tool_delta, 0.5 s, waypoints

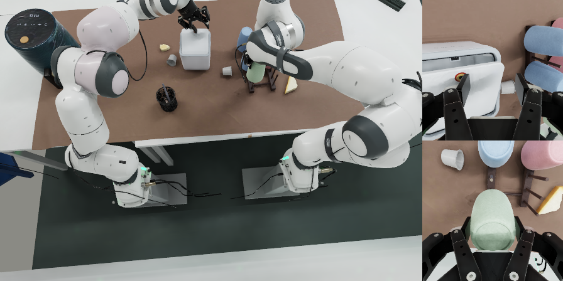R 193 909 612, 2 100 -1, 98 -1 18, 67. L -49 922 816, 44 90 0, 90 -44 -1, 60. Camera 1098, -1 96 29, 100 1 0

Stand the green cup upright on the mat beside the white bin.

R514474441543504498460 L485528426484502499501
